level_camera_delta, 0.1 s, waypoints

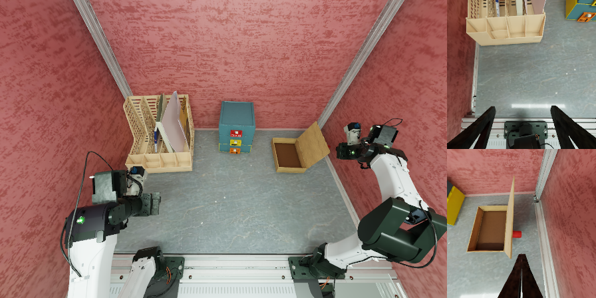R 520 580 467, 3 71 70, 100 0 -3, 0. L -262 565 224, 0 86 51, 100 0 0, 88. Camera 799, 1 78 63, 100 -1 0

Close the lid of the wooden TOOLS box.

R504540519500501500500 L500501500500500500501
